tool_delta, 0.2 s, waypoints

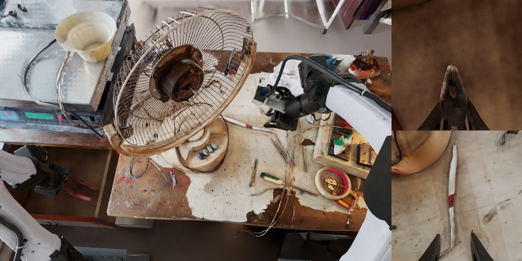R 204 658 362, -47 87 17, 33 -1 94, 34. L -526 879 230, -24 96 15, 31 -7 95, 29. Camera 960, -2 89 45, 100 3 0

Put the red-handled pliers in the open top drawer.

R495495504502500501499 L472461516523516498471
